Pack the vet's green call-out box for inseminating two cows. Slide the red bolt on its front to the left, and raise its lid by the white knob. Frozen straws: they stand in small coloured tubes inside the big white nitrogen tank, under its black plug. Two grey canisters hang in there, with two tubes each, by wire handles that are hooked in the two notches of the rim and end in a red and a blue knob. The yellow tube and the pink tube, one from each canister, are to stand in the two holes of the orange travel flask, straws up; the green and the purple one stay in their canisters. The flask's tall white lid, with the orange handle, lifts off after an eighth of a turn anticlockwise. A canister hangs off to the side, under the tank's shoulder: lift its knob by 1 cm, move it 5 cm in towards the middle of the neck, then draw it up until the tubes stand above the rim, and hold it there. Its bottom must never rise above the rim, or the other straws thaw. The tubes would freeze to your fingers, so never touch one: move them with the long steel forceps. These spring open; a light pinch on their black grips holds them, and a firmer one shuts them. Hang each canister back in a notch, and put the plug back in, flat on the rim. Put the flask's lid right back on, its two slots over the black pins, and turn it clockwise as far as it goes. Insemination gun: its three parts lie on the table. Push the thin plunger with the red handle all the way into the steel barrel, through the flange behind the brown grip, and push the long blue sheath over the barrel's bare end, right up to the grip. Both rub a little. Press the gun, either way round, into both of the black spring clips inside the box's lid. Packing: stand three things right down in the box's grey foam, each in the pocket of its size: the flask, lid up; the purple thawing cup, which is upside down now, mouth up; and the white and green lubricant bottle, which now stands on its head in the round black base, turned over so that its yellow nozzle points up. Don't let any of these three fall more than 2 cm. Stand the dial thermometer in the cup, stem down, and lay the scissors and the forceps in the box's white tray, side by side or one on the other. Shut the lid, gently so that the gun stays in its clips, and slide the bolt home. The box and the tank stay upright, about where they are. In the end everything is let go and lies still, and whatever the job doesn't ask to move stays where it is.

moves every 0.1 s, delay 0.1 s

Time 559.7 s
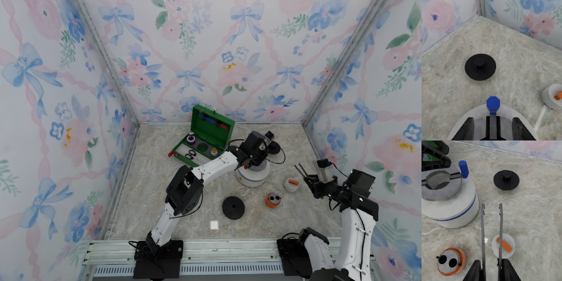C552 R605674335474562574594500533024 L570681374567557549559499419040

L516523510499500501500
L510513507
L506504504
L501500502
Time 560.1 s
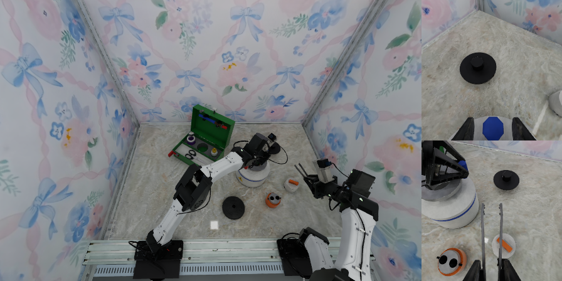C552 R605674335474562574594501533024 L574688377566558548559500419040

L500499501
hold
hold
hold
